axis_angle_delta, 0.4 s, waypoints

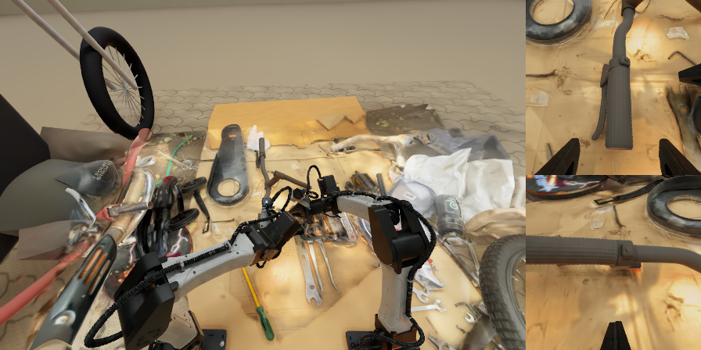R 403 -35 88, 4 89 -45, 100 -6 -3, 0. L 307 54 152, 73 5 -68, 7 -100 0, 61. Camera -74 45 800, 70 3 -72, 1 -100 -3

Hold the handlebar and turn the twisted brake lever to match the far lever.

right position: -0.2 0.0 -0.5; rotation: -0.64 0.73 -0.23 0.7
left position: -0.1 0.1 -0.1; rotation: 0.87 0.50 -0.02 0.5; gripper: 6.2
